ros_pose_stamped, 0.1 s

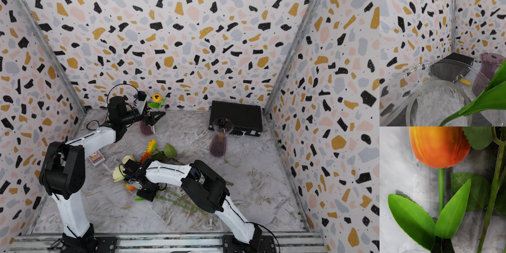R 212 100 14, 4 10 -99, 93 -36 0, 2. L 506 57 262, 51 -85 -9, -86 -52 0, 62. Camera -132 -60 888, 65 -2 -76, -1 -100 2
right_pose: {position: {x: 0.2116, y: 0.1001, z: 0.0144}, orientation: {x: -0.822, y: -0.566, z: -0.046, w: 0.030}}
right_gripper: {position: 0.0024}
left_pose: {position: {x: 0.5061, y: 0.0573, z: 0.2618}, orientation: {x: 0.644, y: -0.363, z: 0.586, w: 0.332}}
left_gripper: {position: 0.0625}

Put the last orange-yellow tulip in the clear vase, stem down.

right_pose: {position: {x: 0.2109, y: 0.0978, z: 0.0247}, orientation: {x: -0.823, y: -0.567, z: -0.039, w: 0.026}}
right_gripper: {position: 0.0000}
left_pose: {position: {x: 0.5061, y: 0.0573, z: 0.2616}, orientation: {x: 0.644, y: -0.363, z: 0.586, w: 0.332}}
left_gripper: {position: 0.0226}
